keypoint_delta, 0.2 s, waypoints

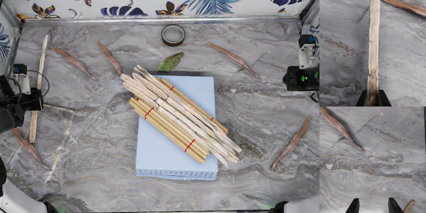R 389 683 394, -1 88 47, 100 0 1, 37. L -428 802 413, -1 71 70, 100 0 2, 15. Camera 838, -1 91 41, 100 1 0

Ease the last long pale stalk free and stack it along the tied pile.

R500500500504500500495500500 L508492500485500500516500500
